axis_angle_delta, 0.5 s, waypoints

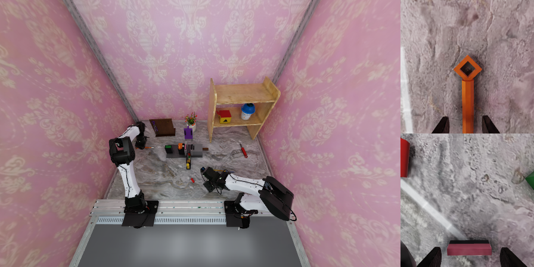R 144 -120 24, 24 24 -94, 69 -73 -1, 61. L 432 429 25, 0 25 -97, 100 2 0, 35. Camera -111 -54 898, 62 0 -79, 0 -100 0

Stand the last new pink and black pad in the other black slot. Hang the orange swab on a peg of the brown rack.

right position: 0.1 0.3 -0.2; rotation: 0.15 -0.22 0.96 0.6; gripper: 6.0
left position: 0.2 0.3 -0.9; rotation: 0.65 -0.02 -0.76 0.6; gripper: 3.6
